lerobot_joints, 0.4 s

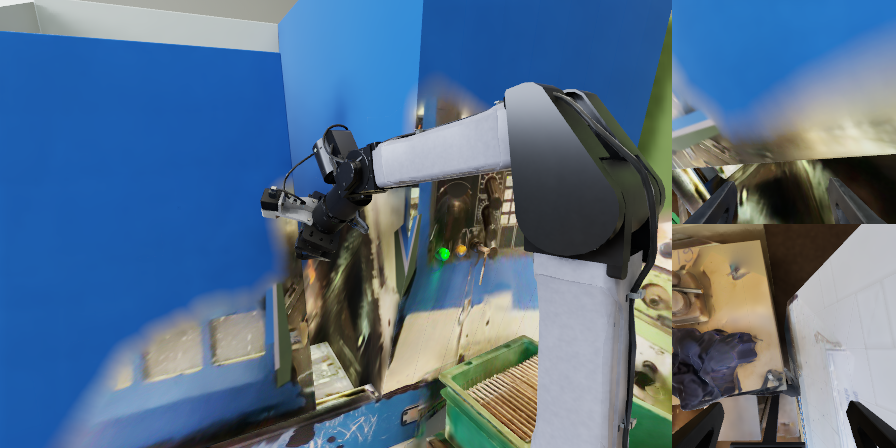R joints -13 76 99 -85 -5 -11, 271 -353 327, 48 -1 -88, 0 -100 2, 92. L joints 109 98 85 -25 -3 -57, -175 781 240, -31 71 -63, 34 70 63, 69. Camera -262 179 450, 23 93 -28, 97 -24 0
{"right_j1.pos": -12.6, "right_j2.pos": 75.7, "right_j3.pos": 99.4, "right_j4.pos": -84.8, "right_j5.pos": -4.6, "right_j6.pos": -11.4, "right_grip.pos": 100, "left_j1.pos": 109.1, "left_j2.pos": 98.3, "left_j3.pos": 84.8, "left_j4.pos": -24.9, "left_j5.pos": -2.9, "left_j6.pos": -57.4, "left_grip.pos": 74}

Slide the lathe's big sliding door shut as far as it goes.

{"right_j1.pos": -12.6, "right_j2.pos": 75.7, "right_j3.pos": 99.4, "right_j4.pos": -84.8, "right_j5.pos": -4.6, "right_j6.pos": -11.4, "right_grip.pos": 100, "left_j1.pos": 108.3, "left_j2.pos": 103.7, "left_j3.pos": 87.9, "left_j4.pos": -22.4, "left_j5.pos": -3.2, "left_j6.pos": -56.5, "left_grip.pos": 76}
